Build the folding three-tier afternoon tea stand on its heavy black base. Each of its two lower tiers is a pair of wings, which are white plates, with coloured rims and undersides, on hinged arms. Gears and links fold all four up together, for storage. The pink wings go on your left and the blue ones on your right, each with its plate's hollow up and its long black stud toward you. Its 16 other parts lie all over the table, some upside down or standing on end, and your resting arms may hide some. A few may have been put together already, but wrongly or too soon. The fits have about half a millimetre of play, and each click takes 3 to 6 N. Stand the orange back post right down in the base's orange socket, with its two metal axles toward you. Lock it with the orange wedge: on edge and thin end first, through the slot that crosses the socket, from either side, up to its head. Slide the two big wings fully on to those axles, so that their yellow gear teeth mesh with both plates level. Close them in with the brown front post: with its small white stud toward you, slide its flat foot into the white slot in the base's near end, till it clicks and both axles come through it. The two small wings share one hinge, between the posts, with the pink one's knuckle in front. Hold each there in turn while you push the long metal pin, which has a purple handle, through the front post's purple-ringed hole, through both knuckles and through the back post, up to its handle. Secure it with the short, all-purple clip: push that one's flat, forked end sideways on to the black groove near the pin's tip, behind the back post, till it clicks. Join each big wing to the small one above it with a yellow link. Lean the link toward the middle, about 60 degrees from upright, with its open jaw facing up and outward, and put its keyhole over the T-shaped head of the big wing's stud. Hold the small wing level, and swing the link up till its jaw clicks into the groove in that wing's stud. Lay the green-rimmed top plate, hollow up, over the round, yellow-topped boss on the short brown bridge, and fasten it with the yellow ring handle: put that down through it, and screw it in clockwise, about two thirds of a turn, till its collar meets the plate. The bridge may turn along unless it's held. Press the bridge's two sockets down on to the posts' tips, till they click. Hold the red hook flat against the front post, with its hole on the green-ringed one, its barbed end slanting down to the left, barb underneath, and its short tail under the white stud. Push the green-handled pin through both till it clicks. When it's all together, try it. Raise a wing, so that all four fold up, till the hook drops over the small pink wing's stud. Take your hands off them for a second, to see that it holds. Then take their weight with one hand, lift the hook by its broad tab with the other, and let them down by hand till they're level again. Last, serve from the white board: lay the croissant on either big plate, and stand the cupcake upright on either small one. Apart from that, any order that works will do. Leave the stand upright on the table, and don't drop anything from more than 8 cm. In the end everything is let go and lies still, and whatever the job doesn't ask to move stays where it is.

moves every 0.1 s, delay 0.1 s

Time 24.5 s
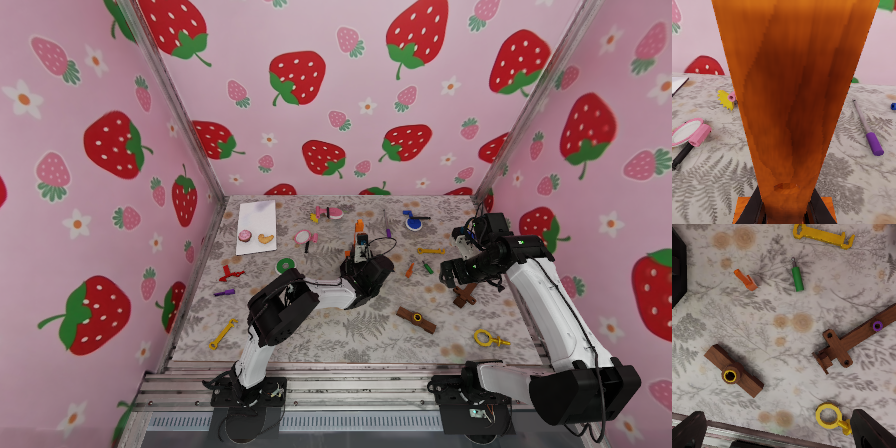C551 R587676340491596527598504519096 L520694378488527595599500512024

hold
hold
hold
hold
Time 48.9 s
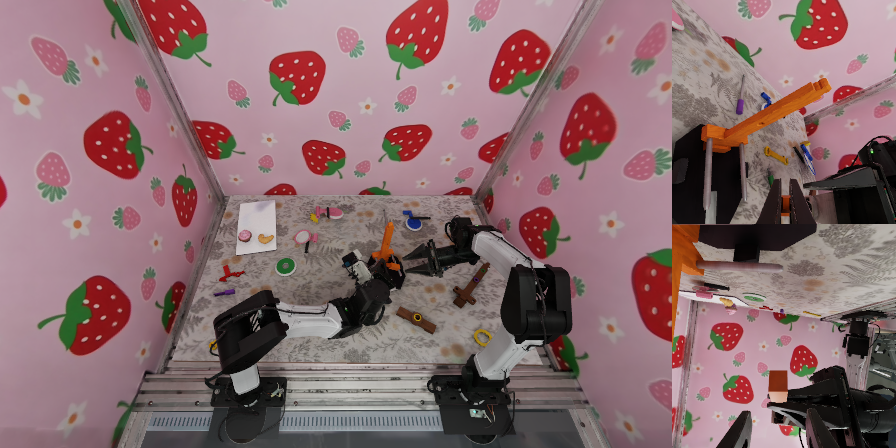C551 R554684354408539499506513401037 L537678354536518592559420493007

R491507502
R493506504501499500500
R493505504
R492505504
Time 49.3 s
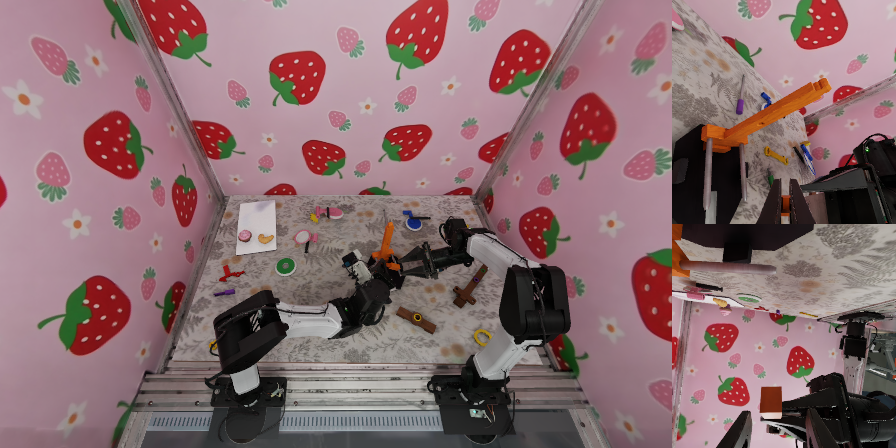C551 R551686353408539497508513401037 L537678354536518592559420493007

R492506503
R493506503
R496504503
R498502504
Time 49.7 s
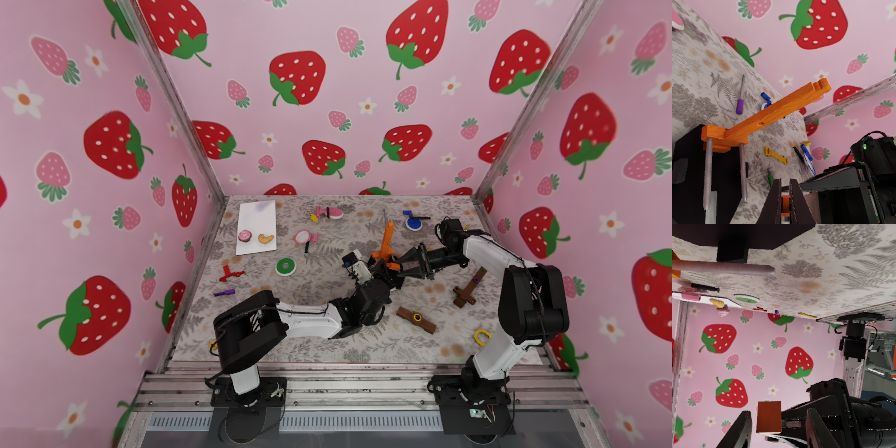C551 R548687353408539496509512401037 L537678354536518592559420493007

R500501503
R500501503
R500501502
R500501502
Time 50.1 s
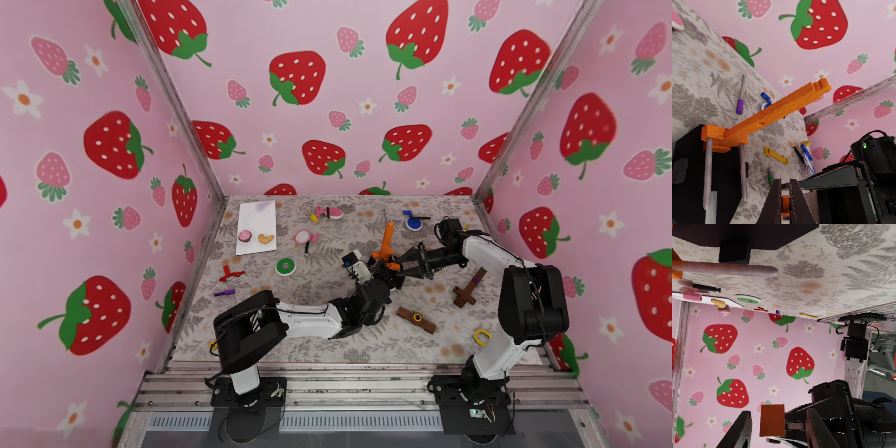C551 R548687354408539497509512401037 L537678354536518592559420493007

hold
hold
R500501501501500499463
R500501500500500499463
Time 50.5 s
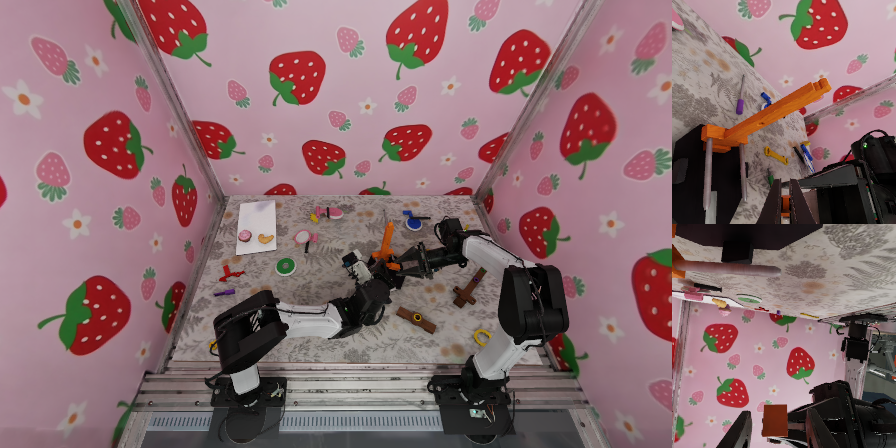C551 R548687354408539497508513401026 L537678354536518592559420493007

R500501500500500499485
R500501499500500499488
R500501499500500499488
R500501499500500499488
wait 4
L500500500500500499524
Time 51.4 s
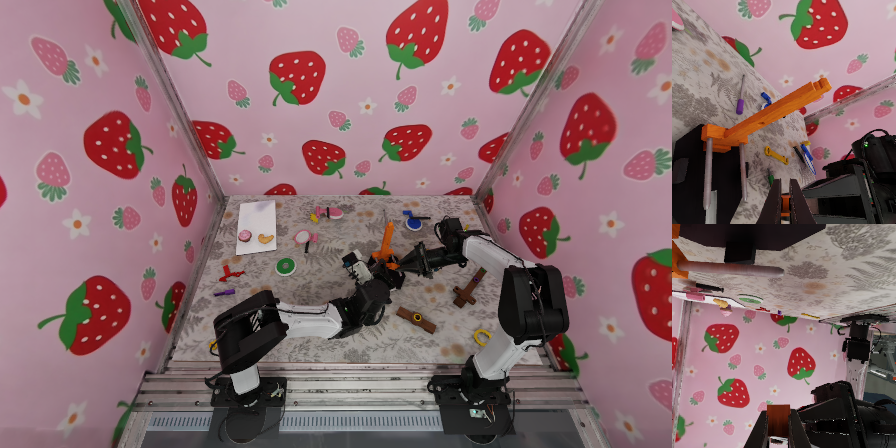C551 R548687354408539498508513401013 L537678354536518592559420493007

L500500500500500499524
L500500500500500500518
hold
R502499502
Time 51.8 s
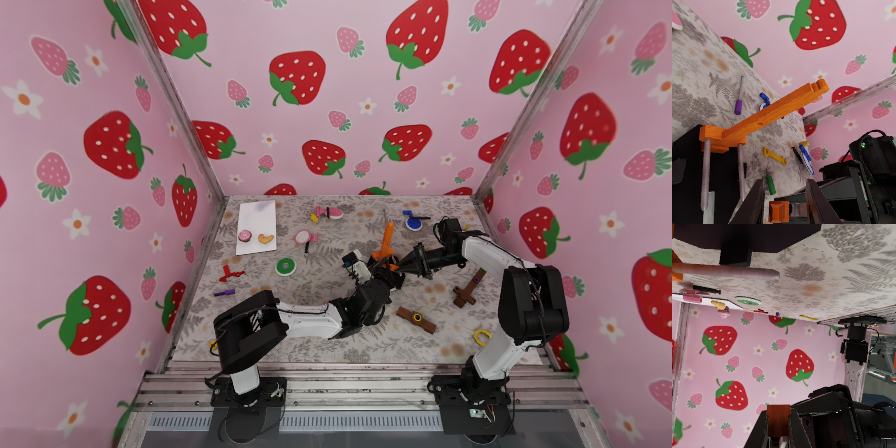C551 R547688354409540497509513401013 L537677354536518592559419492029

R501498502
R501498501
R501498501
R501498501 L497500493
L494499487
L493499484
L489498483
L487496486
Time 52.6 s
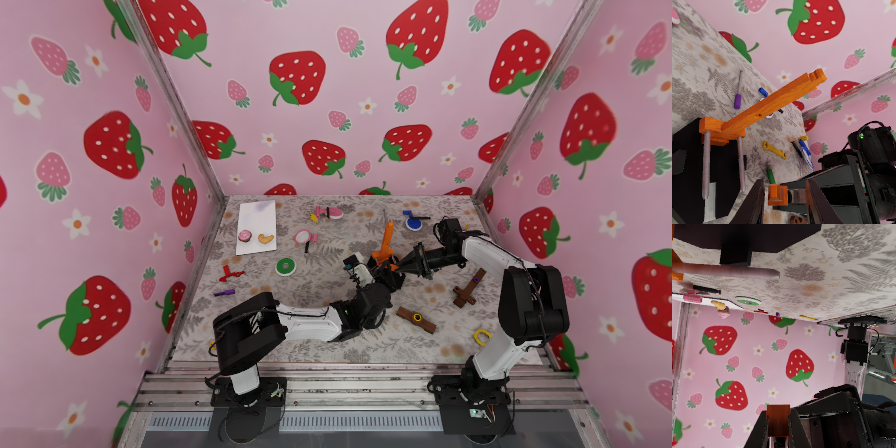C551 R547688354409540497509513401013 L538678351538518591559420491029

L486496488500497499500
L486497489500497499500
L486498490500497500500
L487497490500497500500
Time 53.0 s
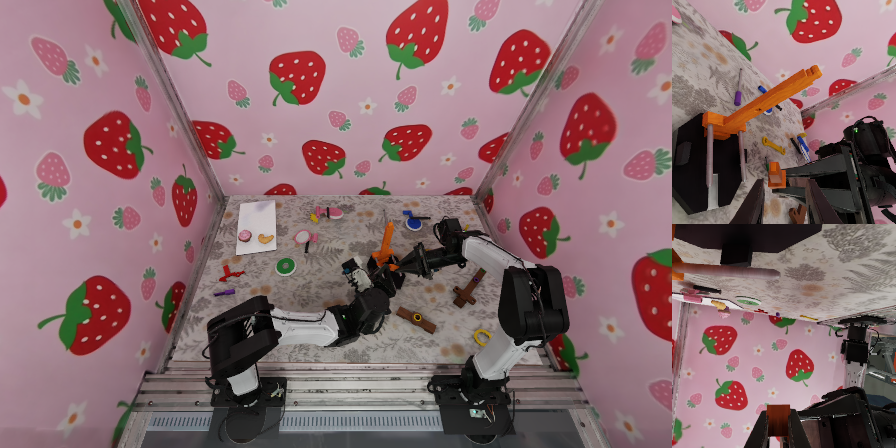C551 R548688354409540497509513401013 L537677347539518590559420491029

L487496491500497500500
L488497493500497500500
L489499496500496500500
L489500498500497500500
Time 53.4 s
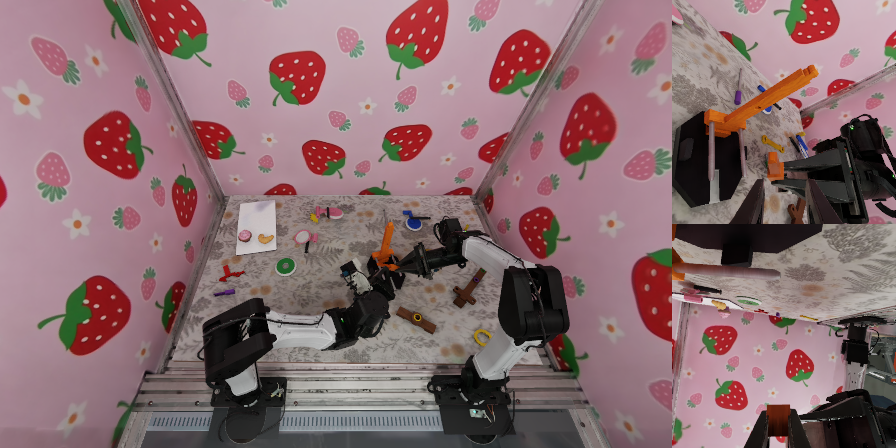C551 R548688354409540497509513401013 L536676345538517591558419491029

L490501498500497500500
L491501498
L491500498
L492499498
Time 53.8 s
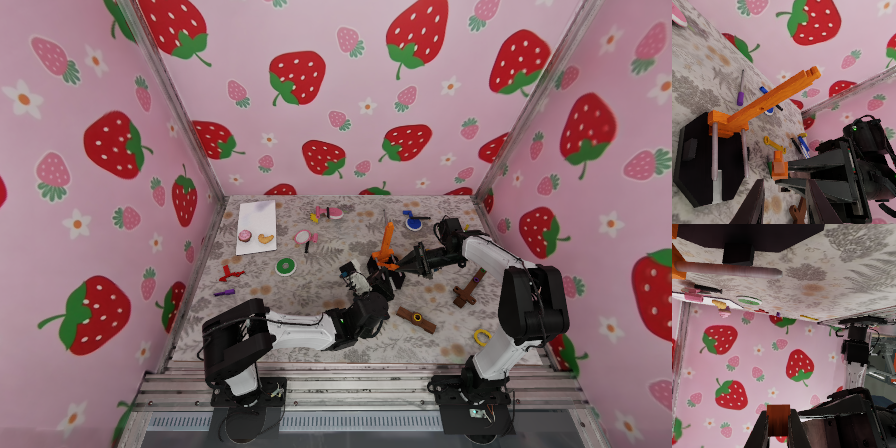C551 R548687354409540497509514401013 L535677345537518591559420492029

L495498499
L497498499
L499500500
hold
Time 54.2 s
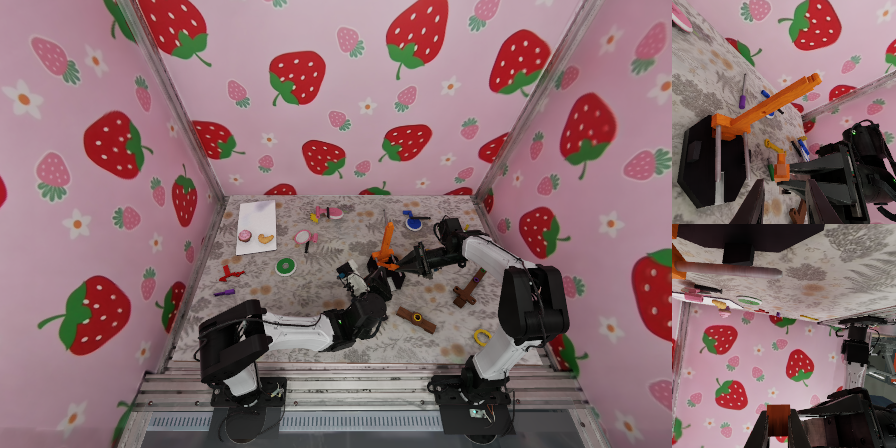C551 R548687354409540497509514401013 L533676345536517592558419492029

hold
R512503509500500498490 L488501501498503505500
R524507517500501494490 L476501502496505508500
R533512524499501492490 L467500502495507511500
R525519514497500492490 L476500504496507509500
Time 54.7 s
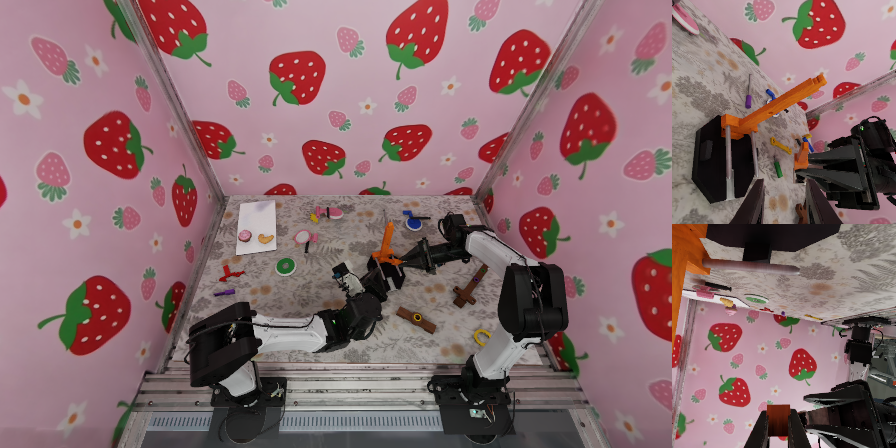C551 R552685359409541501507517402013 L528675344536520591561421493029

R525525509494499489490 L477506502495509513500
R528527509494498488490 L476512501494511516500
R533527516495498486490 L469512501493512518500
R538530519495498485490 L466509501493513517500
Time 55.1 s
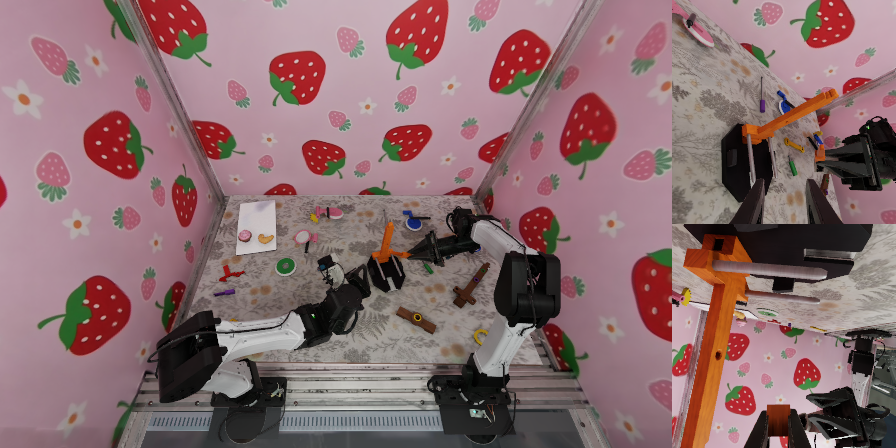C551 R560687366412547502507517402013 L518674346538527588567426493029

R537533517494498484490 L468509499493514518500
R534533515493497483490 L469513498492515519500
R531537516492496482490 L469515497491515520500
R529540517492496480490 L468515496491516520500
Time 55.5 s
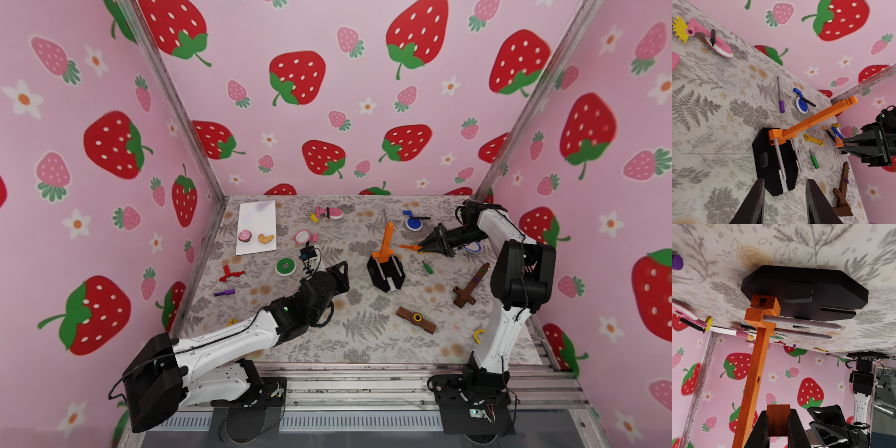C551 R571692375418557503508518402013 L504672347541536584575434492029

R525541515492496481490 L472514495491516519500
R517540511491496482490 L471510495491517519500
R511539508491495482490 L469506496491518519500
R506534504491496485490 L476500497493516515500
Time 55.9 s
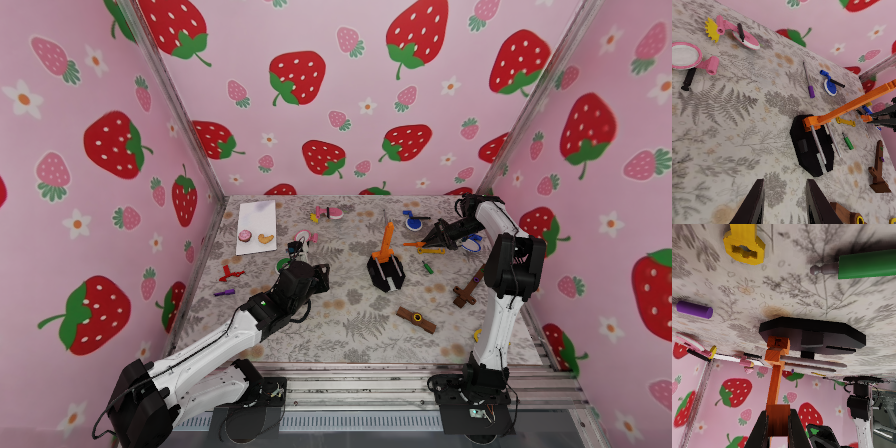C551 R578698383427569501513515402013 L491676348539551577585448491029

R502534502491496486490 L476497496493518515500
R499535502490497486490 L474498495492519516500
R500532501491498488490 L479498497494516513500
R498533501490498487490 L477498497494517514500
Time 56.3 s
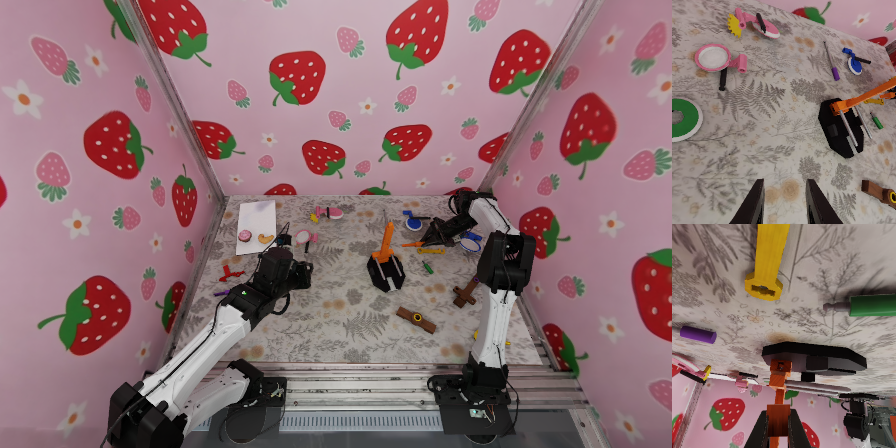C551 R578703387435576498518513403013 L479676349537562569591461487029

R497534501490498486490 L474501496492519516500
R498530501491498488490 L480499498493516512500
R497531498491498488490 L477497498493517513500
R498531496491498488490 L476499496492519515500
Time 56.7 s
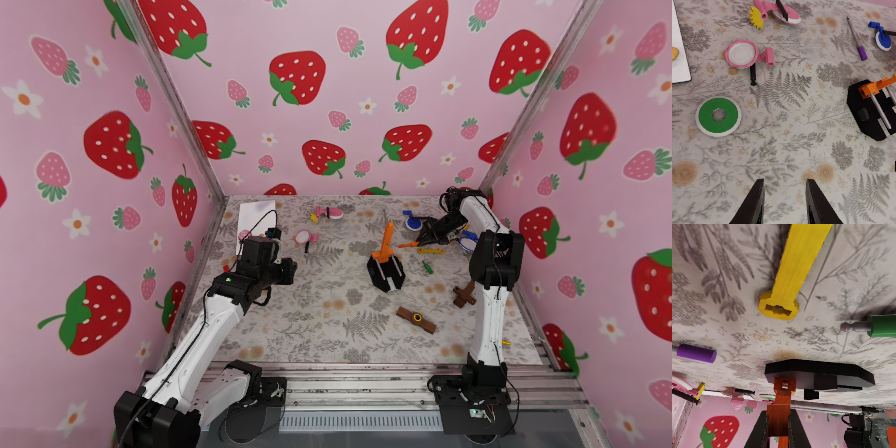C551 R576708390441581495522509403013 L469676349533572561594473480029

R500528495491499490490 L481498498494516511500
R497528494492499491490 L481497498495515511500
R495527492492500493490 L483498497494515510500
R494527492493500493490 L481496500494514510500
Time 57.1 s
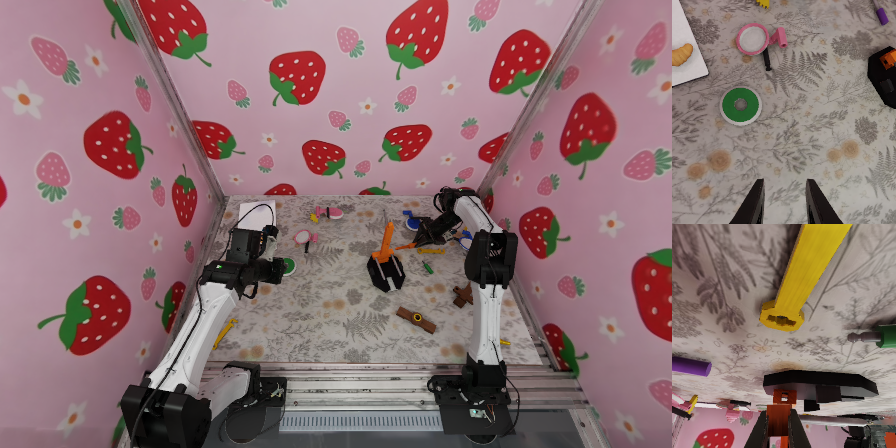C551 R574710391446584492524506403013 L461677348529581552595484472029

R496527493493500494490 L487496501496511507500
R497527492493500494490 L491498499497511506500
R498526492493501494490 L492498500497510505500
R497527491493501495490 L490496503497508504500
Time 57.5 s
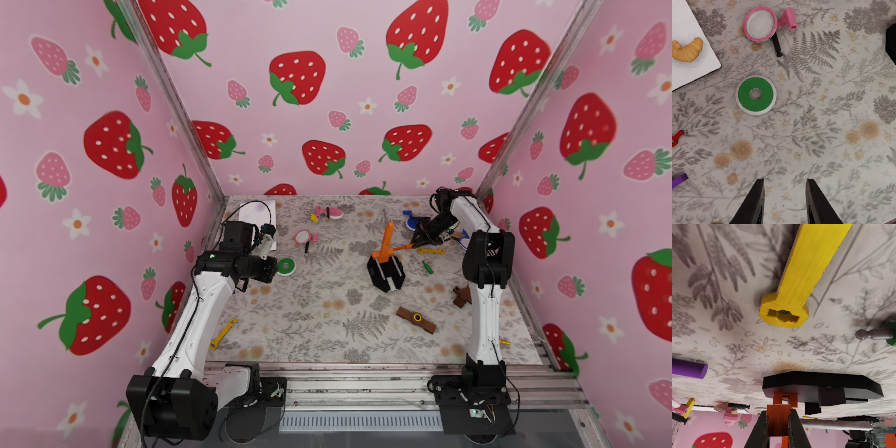C551 R572711391447584492524506403013 L455677348525586545593492464029

R496527491493500495490 L491495504498507504500
R495525491494500495490 L492495503498506503500
R493523491494500496490 L492496503499506503500
R492523490494500496490 L491496504499505503500
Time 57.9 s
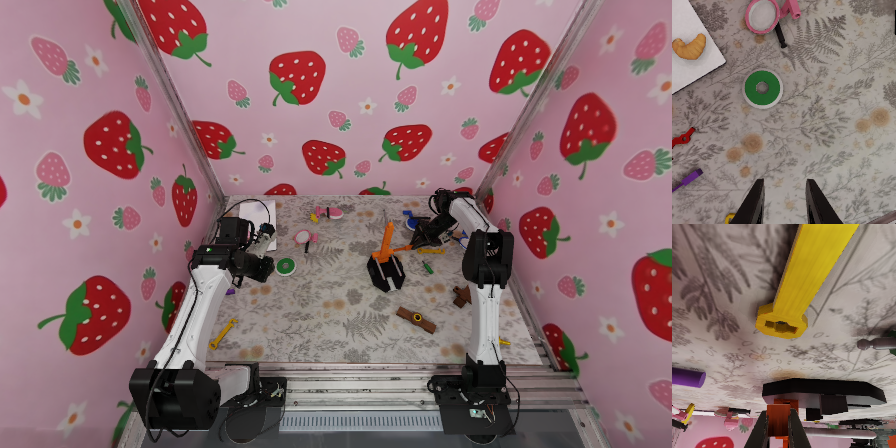C551 R572713391447585492523505403013 L452677348523588541591495460029

R491520490494499496490 L491497504499505503500
R492518490494499497490 L494496505499504502500
R495516492495499497490 L497496505500503501500
R498515492495500497490 L499496505
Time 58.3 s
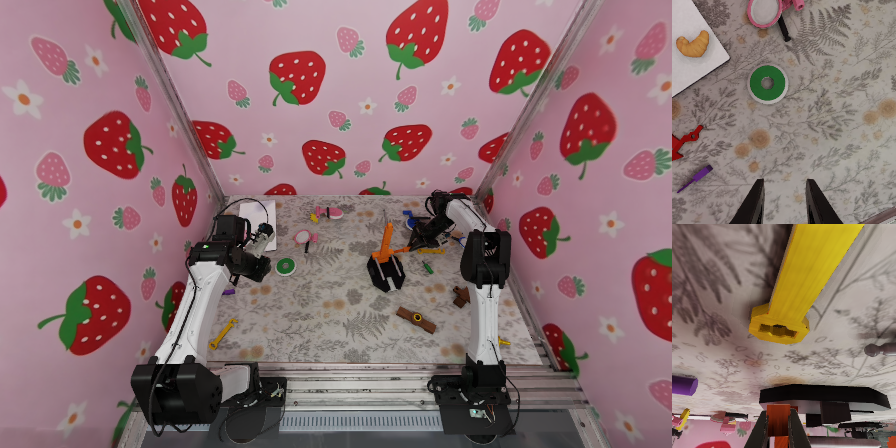C551 R570715390448585491524504403013 L450677348521590539590498457029

R498515492495500497490 L499496504
R498516492495500497490 L499496505
R499514493495500497490 L500496505
R501511496497500497490 L500496504
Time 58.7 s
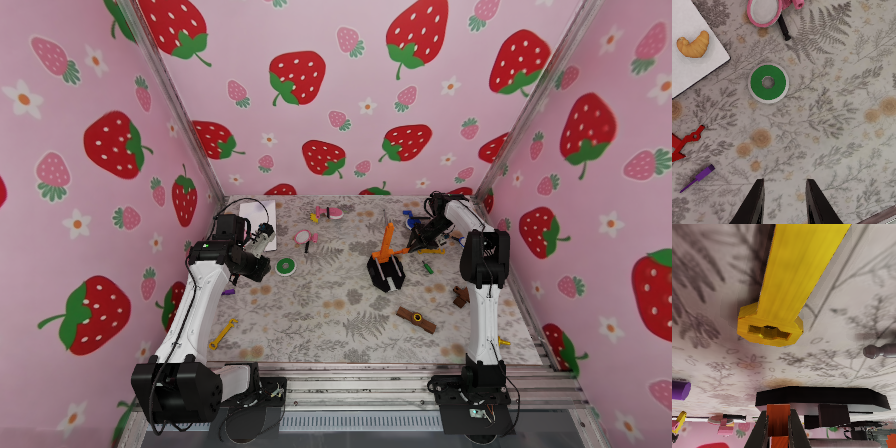C551 R569716389449585489524502403013 L449676348521590539590498456029

R503509498498500498490 L501498503
R504508498 L501499501
R503505499
R502503499 L502499500
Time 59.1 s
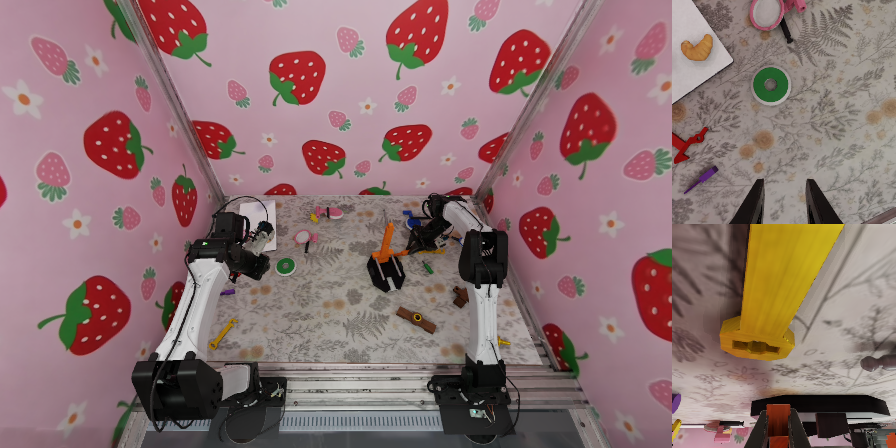C551 R569718388450586487524499403013 L449676349521590539590499456029

L502499500
hold
hold
hold
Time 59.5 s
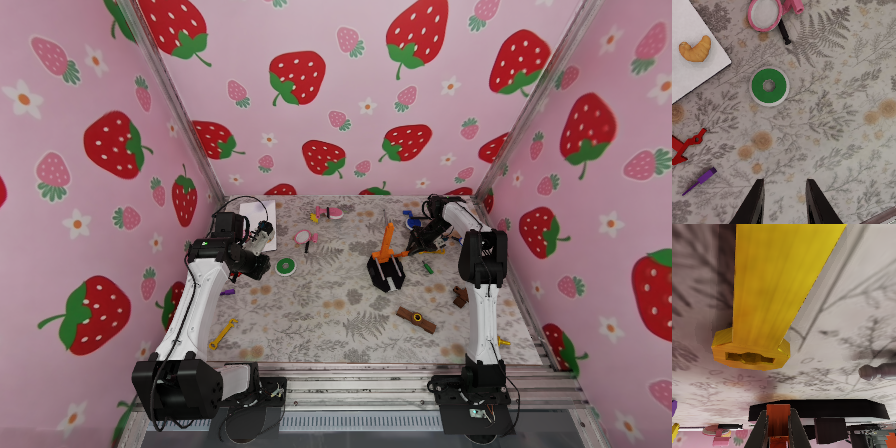C551 R569719388450586487524499403013 L449676349522589539590498456029

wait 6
R498497501
R497495502501501500490
R497495502
R498496502
R498496502
R498495501
R498495501
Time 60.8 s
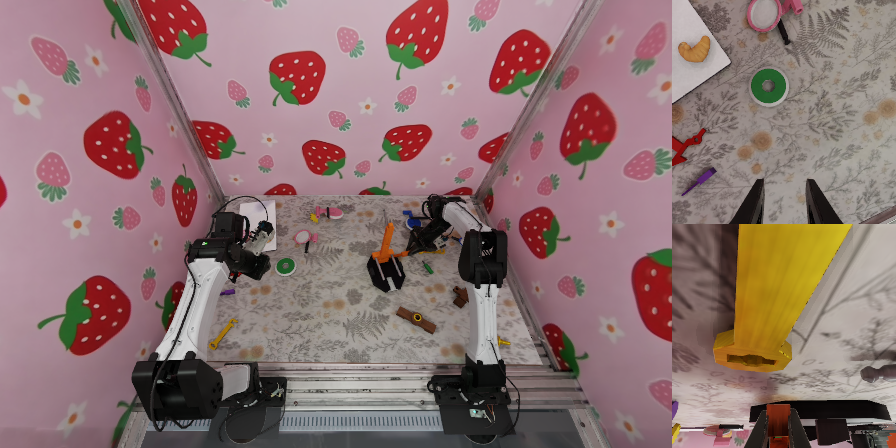C551 R569719388450586487524499403013 L449676349522589539589498455029

R498495501
R498495501
R498495501
R498495501
R499496501
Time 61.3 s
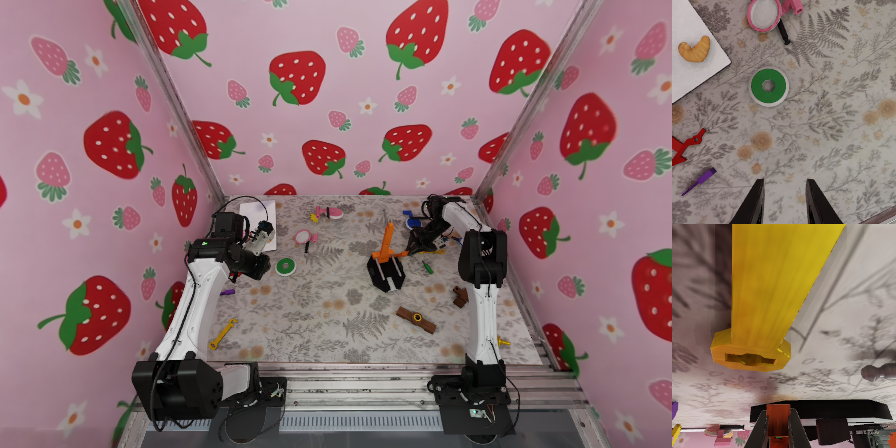C551 R569719388450586487523499403013 L449676349522589539589498455029

R500496501
R500496501
R500496501
R500496501
R500497500
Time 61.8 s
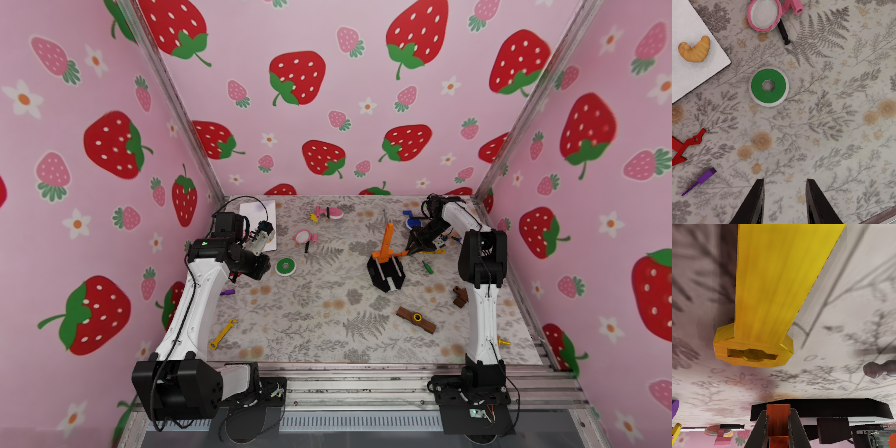C551 R569719388450586487523499403013 L449676349522589539589498455029

hold
hold
hold
hold
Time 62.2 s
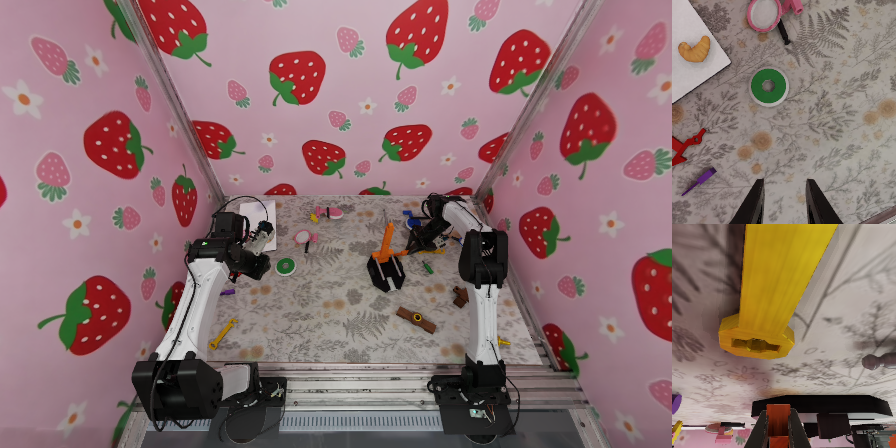C551 R569718388450586488523500403013 L449676349522589539589498455029

R498500500
R497500500
R495500499
R495500499
R496500499
R497499500
R498499501
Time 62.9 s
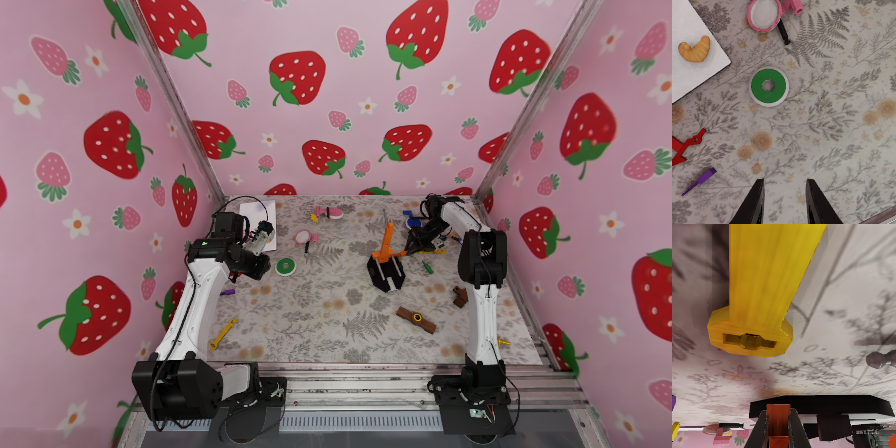C551 R568719388451586487524499403013 L449676349522589539589498455029

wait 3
R498499500
R498499500
R496499499
R495500499
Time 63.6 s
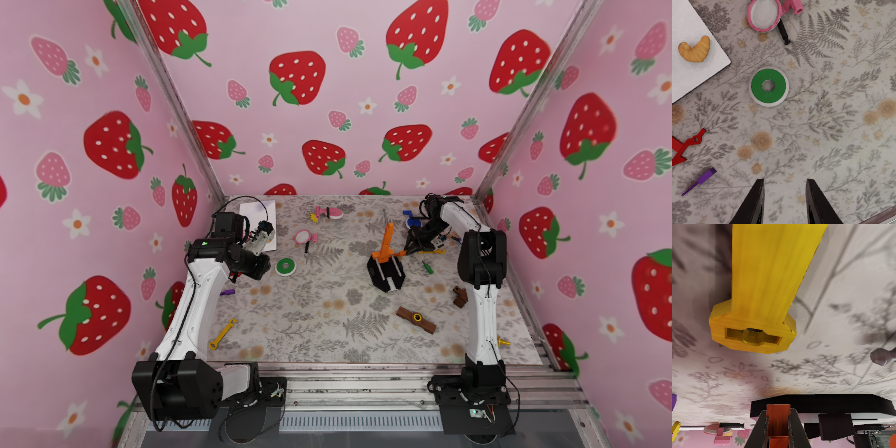C551 R567718388451586488523500403013 L449676349522589539589498455029

R496500499
R497501499
hold
hold
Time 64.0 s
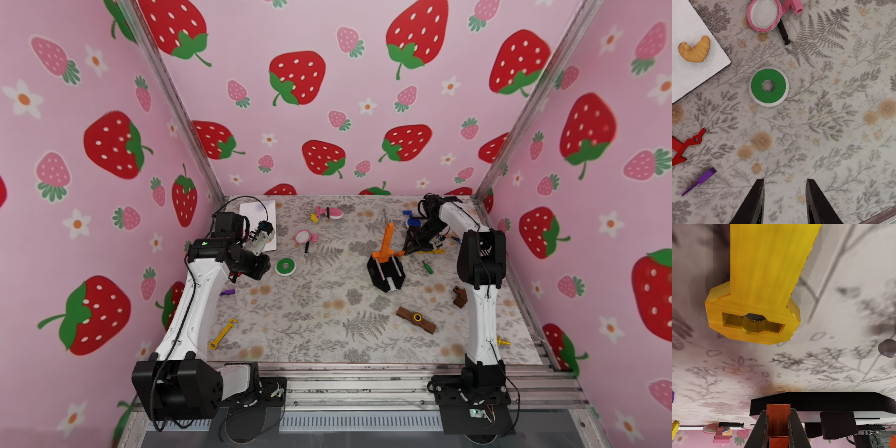C551 R566718388451586488523500403013 L449676349522589539589498455029

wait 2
R497500499
R493499498
R488499497
R485499496499499501490
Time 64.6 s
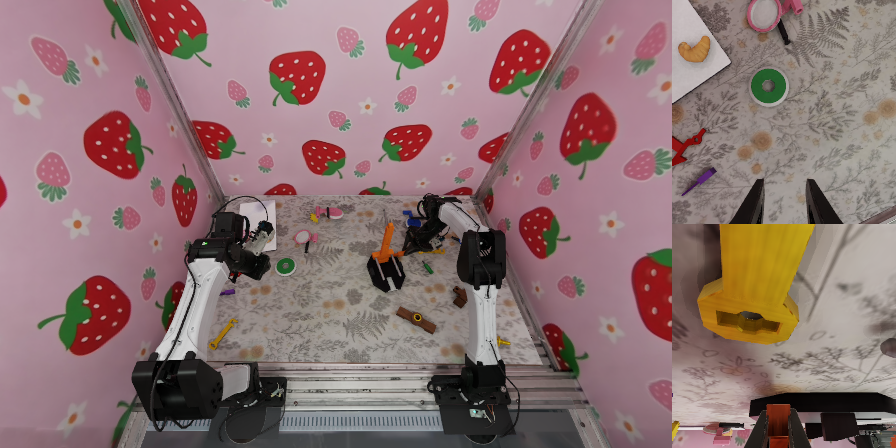C551 R565718387451586488523500403013 L449676349522589539589498455029

R488500497
R490501497
R492501497
R491502497
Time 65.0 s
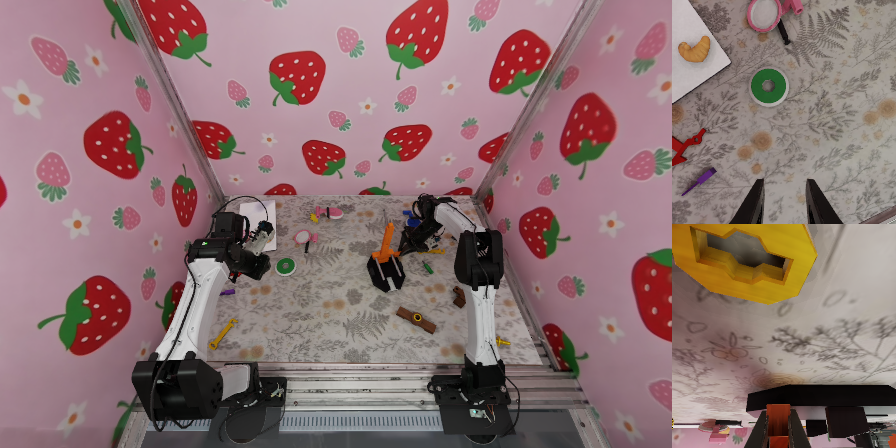C551 R561718387450586487524500403013 L449676349522589539589498455029

R492501497
R491500497
R491500497
R493500497
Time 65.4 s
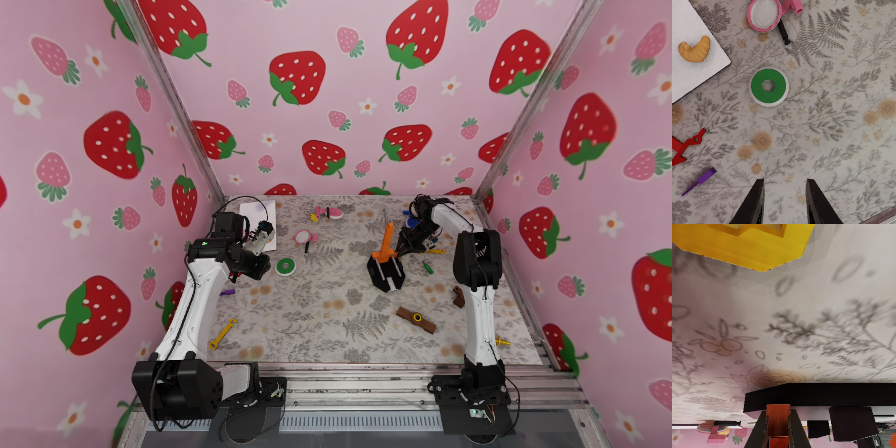C551 R559718386450586487524500403013 L449676349522589539589498455029

R495500498
R498500498
hold
hold
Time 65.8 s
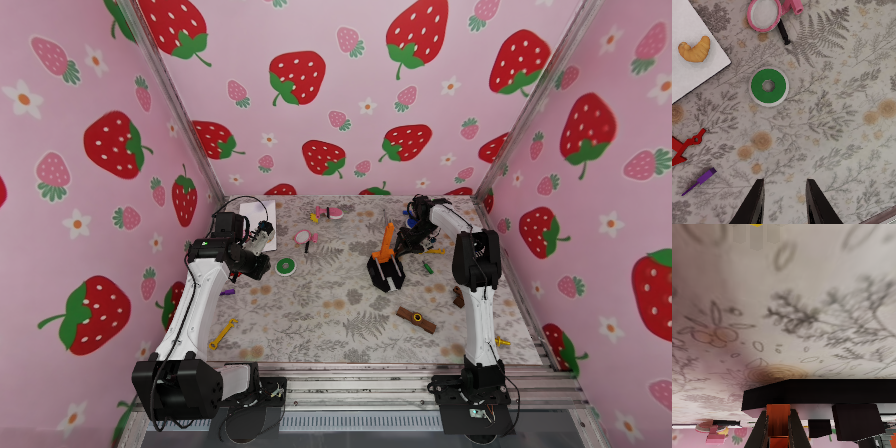C551 R557718386450586487524500403013 L449676349522589539589498455029

hold
R500500499500500500514
R500501500500500500509
R506501501500500500507
R511501503
R515501504
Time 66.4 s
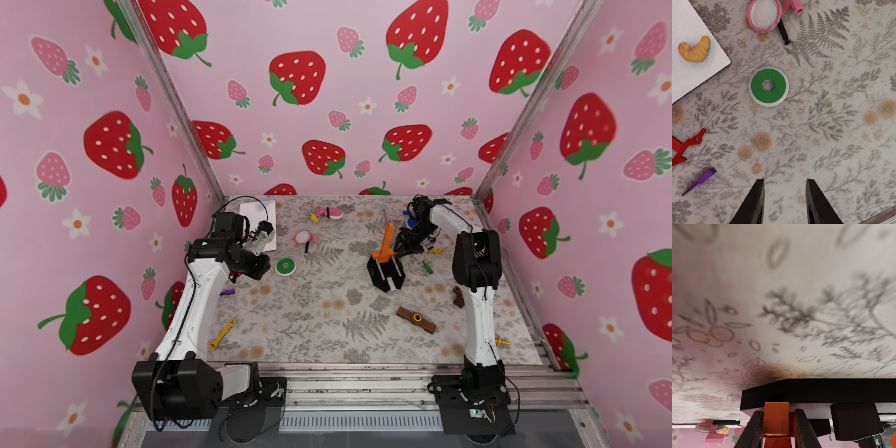C551 R557718385450586487524499403022 L449676349522589539589498455029

R516501504
R516501505
R514503506
R511506506
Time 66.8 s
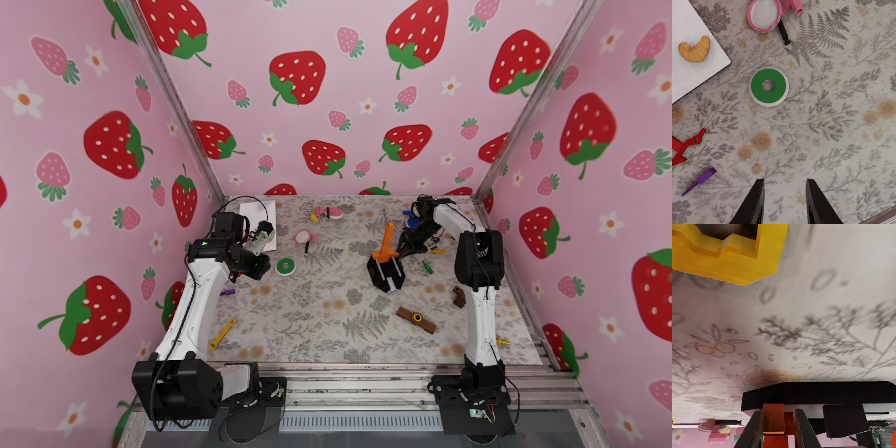C551 R560718386450585487523499403022 L449676349522589539589498455029

R511509505
R510511504
R508511503
R506511503
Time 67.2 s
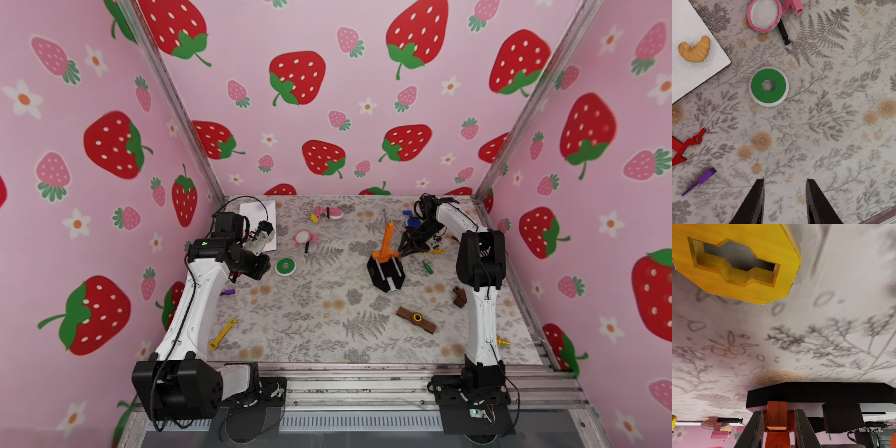C551 R562717386449585488523501403022 L449676349522589539589498455029

R505511502
R505511502
R505511502
R505511502
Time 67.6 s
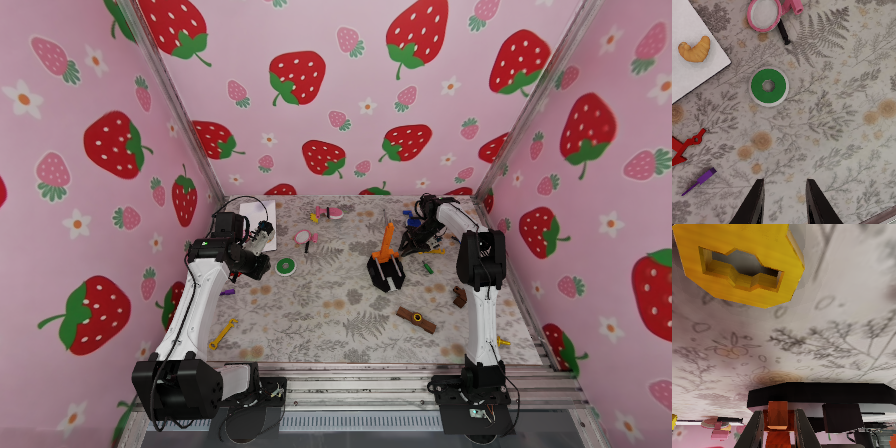C551 R563717387449586489524501403022 L449676349522589539589498455029

R504511500
R502507499
R501502499
hold
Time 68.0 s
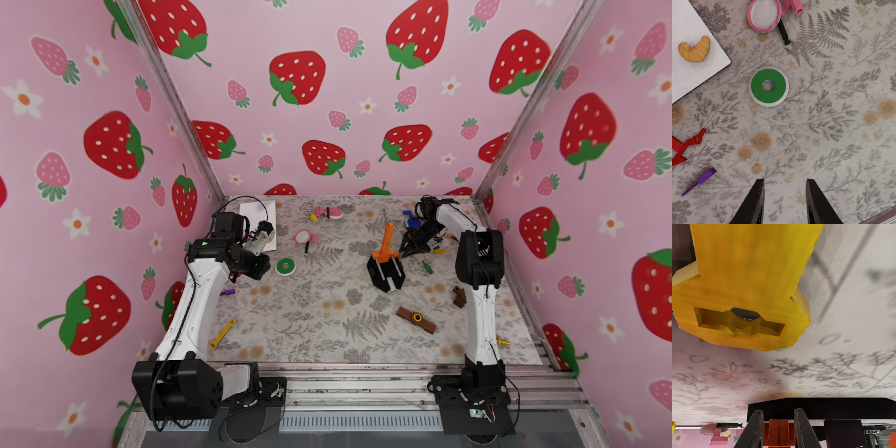C551 R563720387449585487524500403022 L449676349522589539589498455029

hold
R500500500500500499479
R500500500500500499479
R500500500500500499493
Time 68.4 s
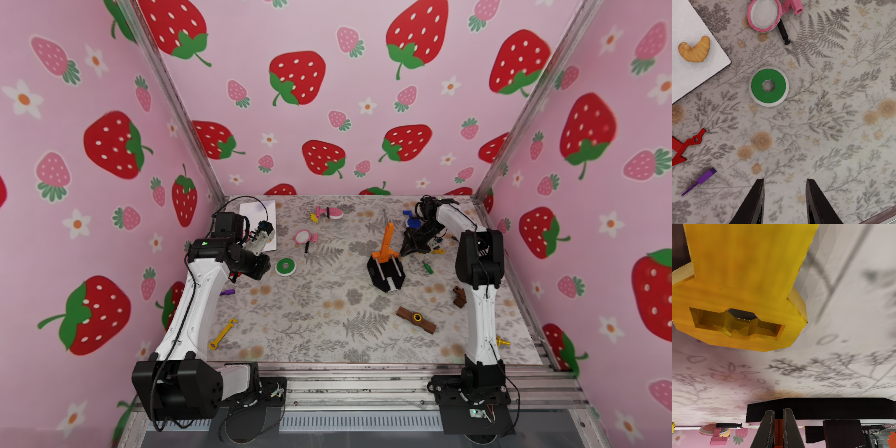C551 R564720387450585487524499403004 L449676349522589539589498455029

hold
hold
hold
R496500500
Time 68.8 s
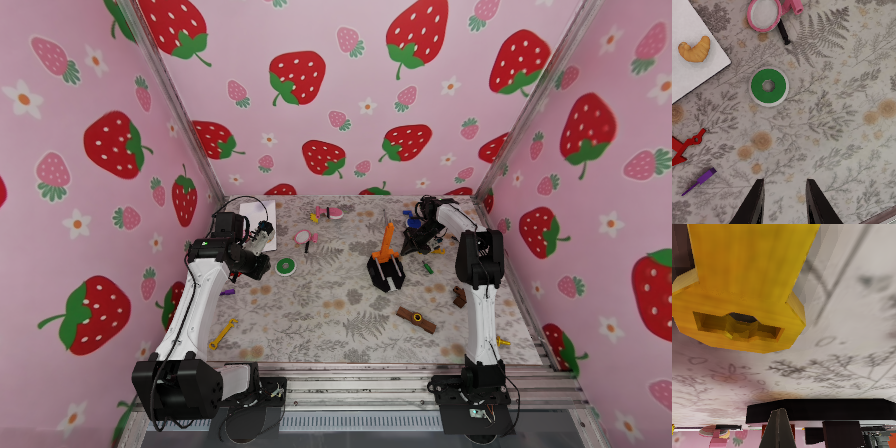C551 R564720387450586487524499403000 L449676349522589539589498455029

R492501499
R493501499
R491501498
R490501498
R490501498
R490501497
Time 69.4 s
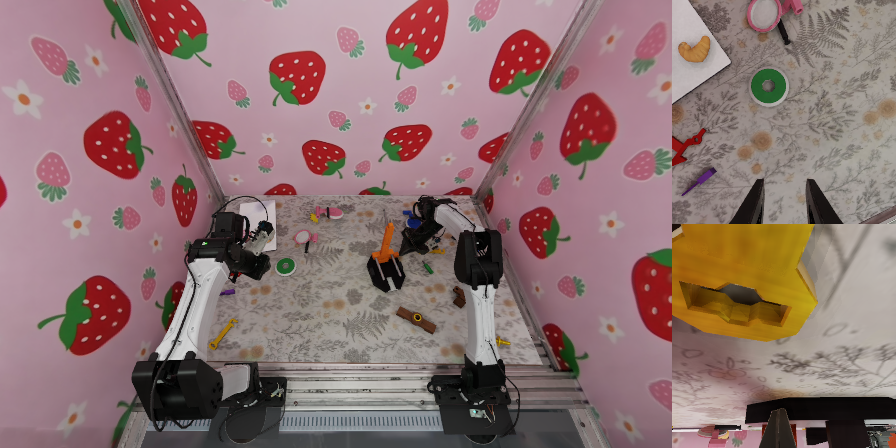C551 R562720387450586487524499403000 L449676349522589539589498455029

R489500496
R490500497
R492498498
R495496499
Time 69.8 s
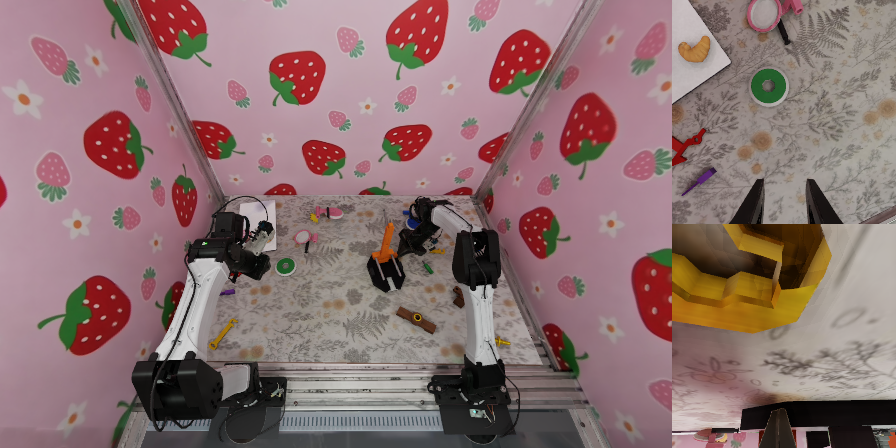C551 R560721386451586486524498403000 L449676349522589539589498455029

R496496499
R496496498
R496496498
R497496498
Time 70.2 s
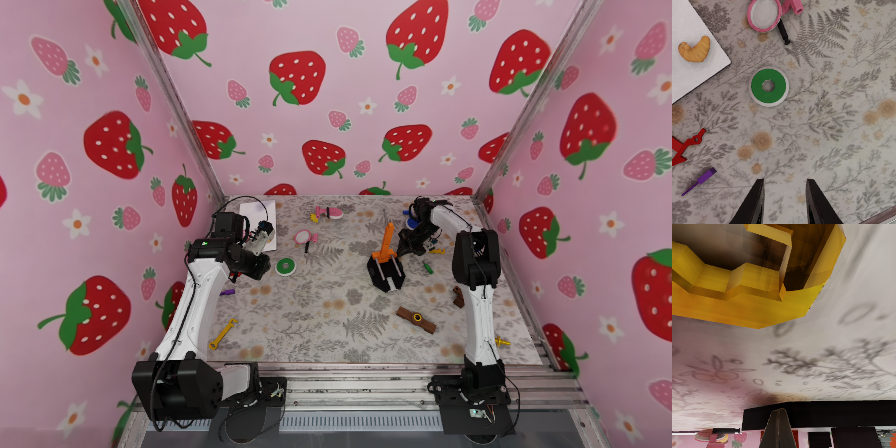C551 R559721386451586487524499403000 L449676349522589539589498455029

R497496498
R497496498
R497496498
R497496498
